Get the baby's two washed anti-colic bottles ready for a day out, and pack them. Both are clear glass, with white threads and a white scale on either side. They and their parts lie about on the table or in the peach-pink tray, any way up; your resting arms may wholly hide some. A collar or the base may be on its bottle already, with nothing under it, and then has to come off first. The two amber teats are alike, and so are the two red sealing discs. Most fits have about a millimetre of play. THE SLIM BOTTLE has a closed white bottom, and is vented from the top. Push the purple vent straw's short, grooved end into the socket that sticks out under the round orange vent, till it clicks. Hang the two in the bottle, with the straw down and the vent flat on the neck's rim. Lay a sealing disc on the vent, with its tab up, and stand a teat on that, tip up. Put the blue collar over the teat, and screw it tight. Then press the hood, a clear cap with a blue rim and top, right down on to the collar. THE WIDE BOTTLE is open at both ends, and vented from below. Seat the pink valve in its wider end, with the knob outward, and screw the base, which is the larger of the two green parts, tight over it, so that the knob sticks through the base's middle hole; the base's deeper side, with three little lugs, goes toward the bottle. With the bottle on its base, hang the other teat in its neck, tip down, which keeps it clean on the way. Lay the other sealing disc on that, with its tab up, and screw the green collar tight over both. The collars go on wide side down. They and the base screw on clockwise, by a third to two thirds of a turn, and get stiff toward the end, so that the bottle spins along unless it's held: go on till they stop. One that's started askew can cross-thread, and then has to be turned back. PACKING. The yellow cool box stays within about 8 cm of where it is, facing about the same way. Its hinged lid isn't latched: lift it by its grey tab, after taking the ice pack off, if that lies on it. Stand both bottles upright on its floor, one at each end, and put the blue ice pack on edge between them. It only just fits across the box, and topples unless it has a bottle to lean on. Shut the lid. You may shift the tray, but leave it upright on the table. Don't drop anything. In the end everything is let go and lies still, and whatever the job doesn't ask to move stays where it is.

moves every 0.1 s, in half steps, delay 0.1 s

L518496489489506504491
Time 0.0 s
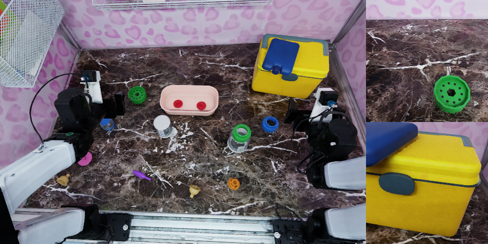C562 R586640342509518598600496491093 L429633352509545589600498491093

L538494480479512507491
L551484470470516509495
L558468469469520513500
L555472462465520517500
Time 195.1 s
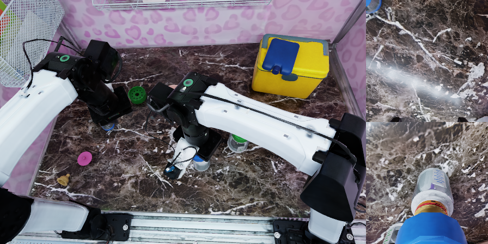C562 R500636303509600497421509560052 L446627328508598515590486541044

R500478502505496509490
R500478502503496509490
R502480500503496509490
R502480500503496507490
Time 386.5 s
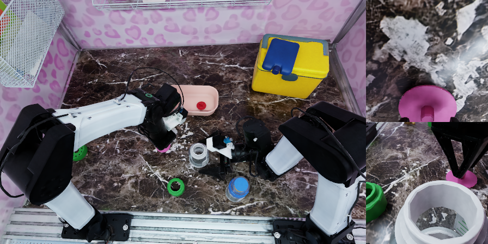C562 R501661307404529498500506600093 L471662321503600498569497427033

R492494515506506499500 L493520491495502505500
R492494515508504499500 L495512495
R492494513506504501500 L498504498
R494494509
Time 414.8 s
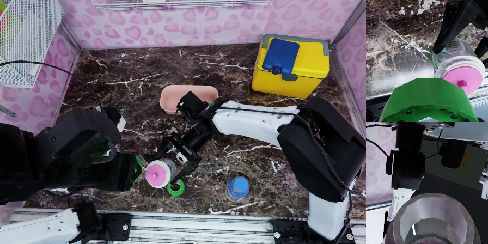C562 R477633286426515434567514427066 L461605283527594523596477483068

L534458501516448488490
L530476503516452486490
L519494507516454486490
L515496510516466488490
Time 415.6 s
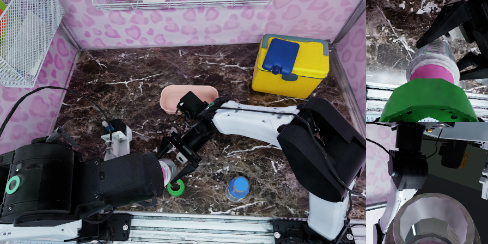C562 R477633286426515434567514427066 L470607278520592533596475513068

L508502515514494490490
L506496515514496490490
L504496515514498490490
L501498516513498492490
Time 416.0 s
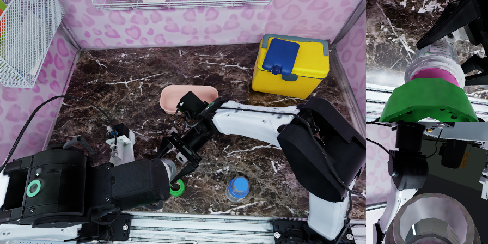C562 R477633286426515434567514427066 L471611278519592534595474515068

L501500516513498492490
L501494516513498492490
L501488516513498492490
L501482516513498492490
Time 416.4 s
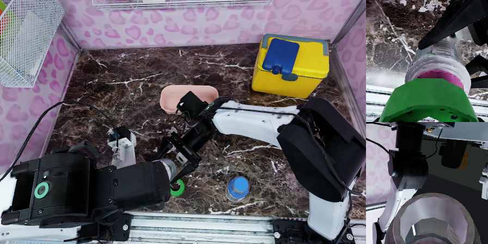C562 R477633286426515434567514427066 L471614278519592534595474516068

L499482516513498492490
L499482516513498494490
L498486512511500496490
L499492508507500497490
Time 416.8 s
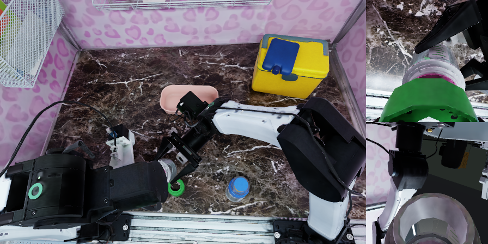C562 R477633286426515434567514427066 L471612279522590537595471515068

L501494504
hold
hold
hold
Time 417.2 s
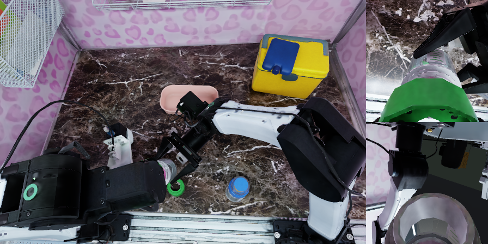C562 R477633286426515434567514427066 L471612280522589539594470515068

hold
L505506497
L507510495
L509514495
L509518495
L507516497
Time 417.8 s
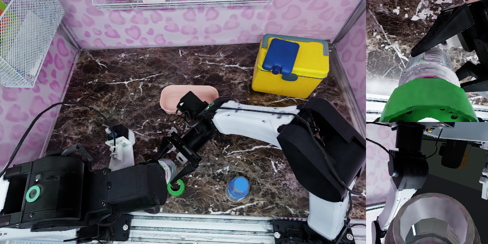C562 R477633286426515434567514427066 L472612280523589539594469514068

L505514497500500500490
L505512497
L502510498
L502506500
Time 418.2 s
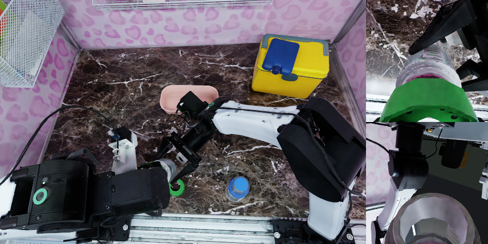C562 R477633286426515434567514427066 L472614279524589539594469513068

L500506500
L500504500
L498506500
L500504500
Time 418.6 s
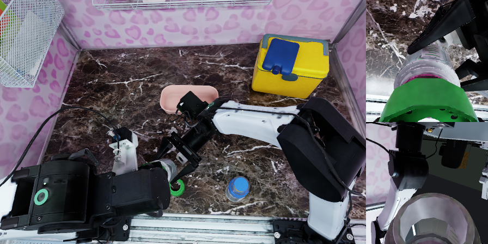C562 R477633286426515434567514427066 L473614279524589539594469513068

hold
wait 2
L502506502
L503512505
L501512504
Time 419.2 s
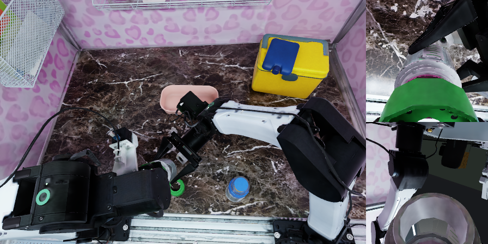C562 R477633286426515434567514427066 L473615279523589539594469514068

L503512505
L505512507
L503510507
L503510509
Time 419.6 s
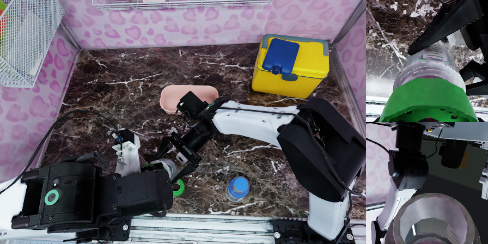C562 R477633286426515434567514427066 L473617279523589539594469514068

L505510507
L503510507
L503510505
L503508505
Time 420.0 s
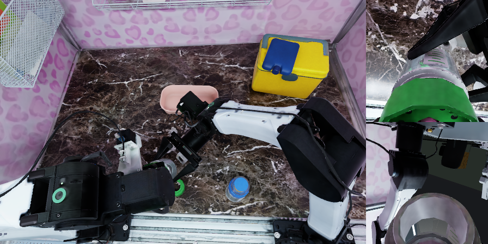C562 R477633286426515434567514427066 L473619280523589540594469515068

L503508505
L505510505
R500496498 L505512505
R498494498 L506510503
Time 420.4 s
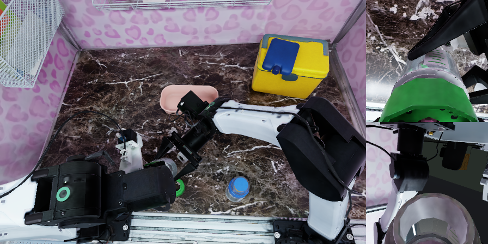C562 R477634286426517435567514427066 L474620281522589540594470515068

R499492496 L500500500500500500490
R499490494 L500500500
R499490494
R499490494
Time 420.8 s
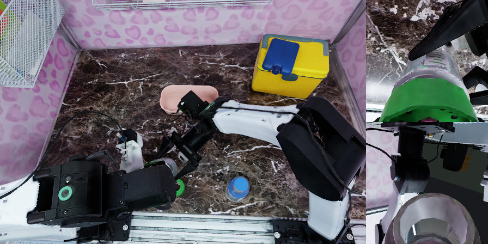C562 R477634287426517436567513427066 L473620282522589540594470515068

R499490494 L500500502498502498490
R499492494 L499500504499502496490
R501492494 L499500504497504493490
R501492494 L501502504497504493490
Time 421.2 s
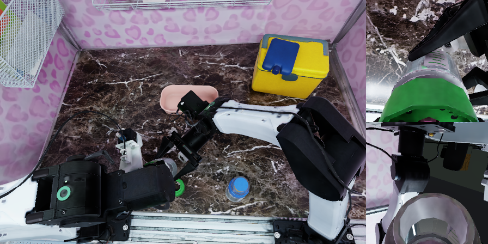C562 R477634287425517436567513426066 L473620282523588541594469515068

R501494494 L502504502497504495490
R502498498
L500504498
hold
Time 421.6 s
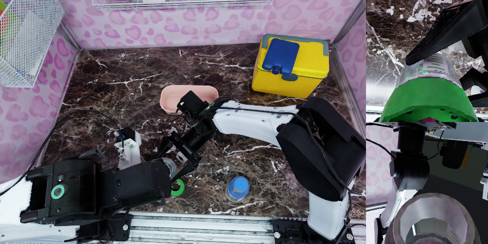C562 R477634286426515435567515427066 L473620282526588540593466514068

hold
hold
hold
L500504500506522511490
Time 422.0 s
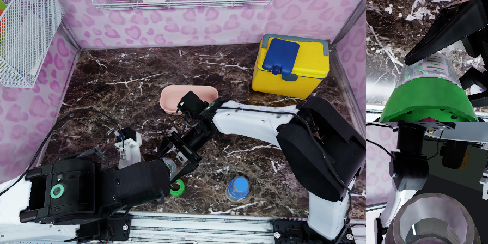C562 R477634286426515435567514427066 L473620282527588539593466514068

L498504500511542520490
L498504500516560529490
L498504502519568533490
L498506502521572536490
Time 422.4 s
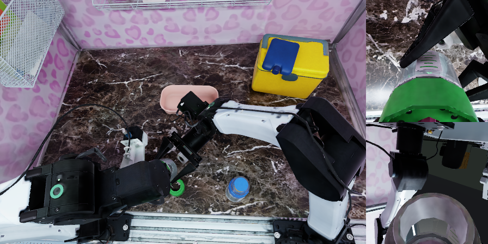C562 R477634286426516435567514427066 L474620282527588538596473494068

L498506502523574536490
L498506502523576536490
R498496500 L496506501523576536490
R498496500 L497506504522576538490
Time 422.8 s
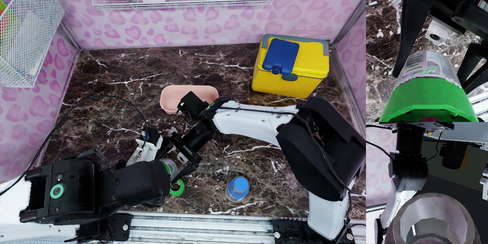C562 R477634286426516435567514427066 L474620282527589537590490459068

R498496500 L497506504522576538490
R498494500 L497506504522576538490
R500494500 L495508503522576538490
R500496500 L495508503522576538490
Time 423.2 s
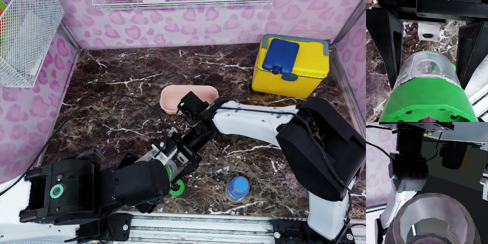C562 R477634286426516435567513427066 L474621282526590536569509428068

R500494500 L495508503522576538490
R500494500 L497508504522576538490
R500494500 L497508504523576536490
R500494500 L497508504523576536490
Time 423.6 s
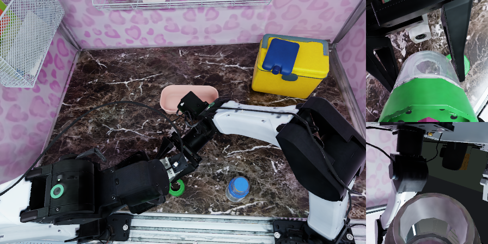C562 R477634286426517435567514427066 L474621282524590536536526410068

R500492500 L497508506523576536490
R498492500 L497508506522576538490
R498492498 L497508506522576538490
R498492498 L497510504522574538490
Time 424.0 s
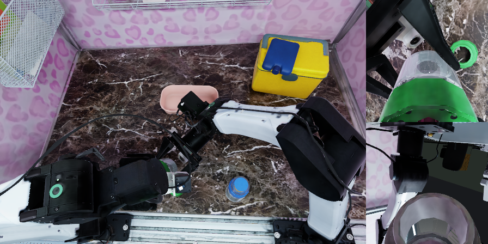C562 R477634286426517435567513427066 L474621282523590536496538407068

R498492498 L497510504522574538490
R498492498 L497510506522574538490
R498492498 L497510506522576538490
R498492498 L497510506522576538490
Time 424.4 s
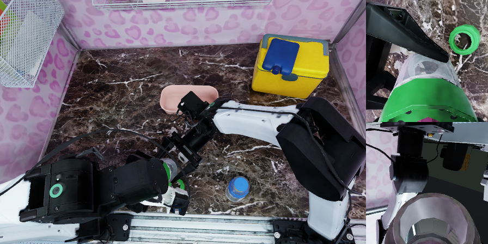C562 R477635287426517435567513427066 L474621282522590537457543420068

R500492498 L497510506522574538490
R500492498 L497512506522574538490
R498492498 L499512506522574538490
R498492498 L499512508522574540490
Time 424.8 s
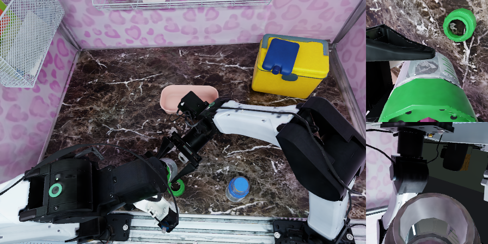C562 R477635287426517436567513426066 L474621282522590538425540447068

R498492498 L499512508522574540490
R499492496 L499512508522574540490
R499492496 L499512508522574538490
R499492496 L499512508522574538490
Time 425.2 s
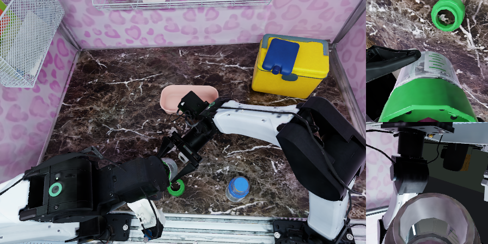C562 R477635287425517436566513426066 L474622282521590539406530482068

R499492496 L499512508522574538490
R499492494 L499514508515554531490
R499492494 L499512506511532522490
R499492494 L499512506506516513490
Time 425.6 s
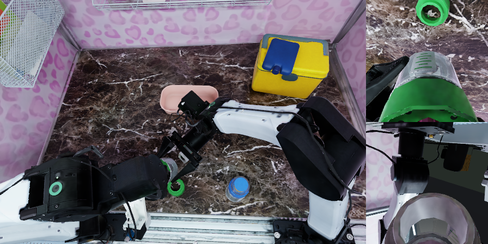C562 R477635287425518436566512426066 L474622282522589540403517515068

R499492494 L497510506503506509490
R499492494 L497510506503502507490
R499492494 L499512506501500506490
R499492494 L497512506501500506490
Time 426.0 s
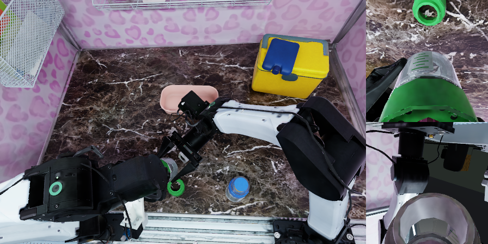C562 R477635287425518436566512426066 L474622282522589540403514520068

R499492494 L499512506
R499492494 L497506504
R499492494 L496500501
R499492494 L494500501
R499492494 L494496499
R499492494 L492490497
R499492494 L493490495501498506490
R499494494 L491488494501498506490
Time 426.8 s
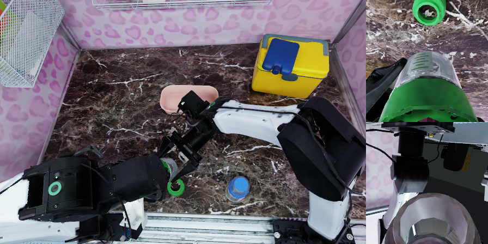C562 R477634287425517436566513426066 L474621282522589540403514521068

L489486494501496506490
L490488496501496504490
L488486498501494504490
R501506504 L486484498501494504490
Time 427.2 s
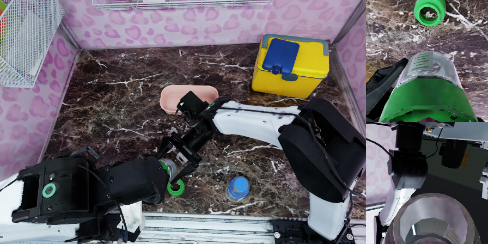C562 R477633286426515434567514427066 L473619281522589540404514523068

R501508504 L486484498501494504490
R501510506 L486486498501494506490
R501514506503502494490 L486488498501494506490
R501516508505502493490 L486490498501494506490
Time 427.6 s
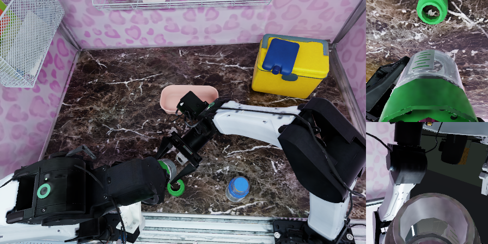C562 R477631285426512434567515428066 L474618281523589540404515523068

R499518508505504493490 L486492498501494504490
R499518508504504490490 L486494498501494504490
R501520508504504490490 L488496498501496504490
R501520506502504490490 L488496498501496504490
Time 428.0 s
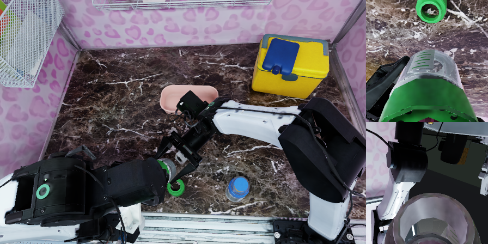C562 R477631285426512433567517428066 L474617281522589541403514522068

R501520506502504490490 L488496498499496504490
R501518506502504490490 L488496498499496504490
R501518506503502492490 L492494499
R501516504503502494490 L494494499
